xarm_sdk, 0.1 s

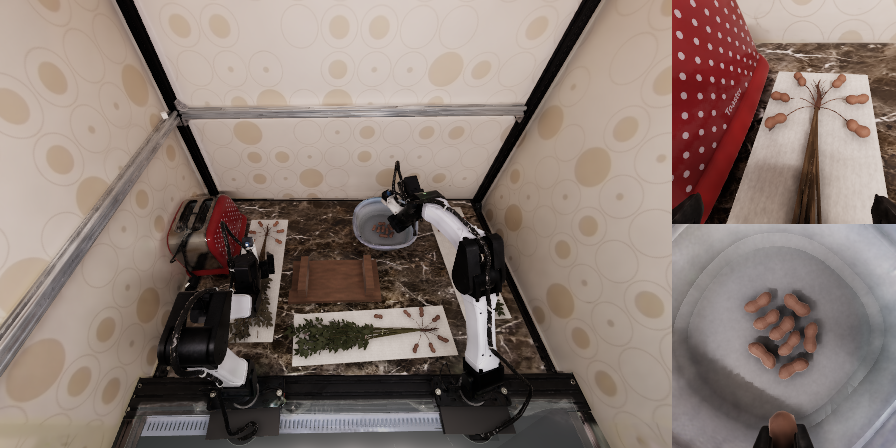R 520 -162 111, 41 15 -90, 55 -83 11, 12. L 391 344 99, 89 21 -41, 18 -98 -11, 95. Camera -127 67 896, 64 -1 -77, -1 -100 0
right.set_servo_cartesian([520.5, -162.0, 111.4, 173.0, -24.7, 36.5])
right.set_gripper_position(110)
left.set_servo_cartesian([390.6, 343.8, 99.4, -165.2, -64.8, -2.8])
left.set_gripper_position(850)

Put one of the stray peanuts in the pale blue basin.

right.set_servo_cartesian([557.1, -158.4, 63.5, 172.6, -25.8, 32.6])
right.set_gripper_position(86)
left.set_servo_cartesian([390.6, 343.8, 99.5, -165.2, -64.9, -2.8])
